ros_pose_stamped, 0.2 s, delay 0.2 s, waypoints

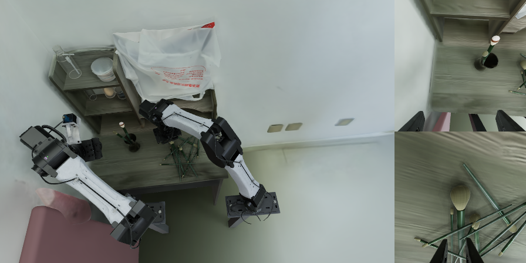R 284 89 78, 4 1 -100, 29 -96 1, 21. L 186 341 274, 56 5 -83, 9 -100 0, 77. Camera -152 -14 965, 47 -2 -88, -8 -100 -2
right_pose: {position: {x: 0.2837, y: 0.0888, z: 0.0777}, orientation: {x: 0.989, y: 0.148, z: 0.020, w: 0.000}}
right_gripper: {position: 0.0213}
left_pose: {position: {x: 0.1856, y: 0.3410, z: 0.2735}, orientation: {x: -0.955, y: -0.042, z: -0.295, w: 0.013}}
left_gripper: {position: 0.0774}

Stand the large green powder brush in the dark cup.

right_pose: {position: {x: 0.2833, y: 0.0827, z: 0.0457}, orientation: {x: 0.988, y: 0.154, z: 0.018, w: 0.001}}
right_gripper: {position: 0.0225}
left_pose: {position: {x: 0.1855, y: 0.3412, z: 0.2724}, orientation: {x: -0.954, y: -0.038, z: -0.296, w: 0.013}}
left_gripper: {position: 0.0777}
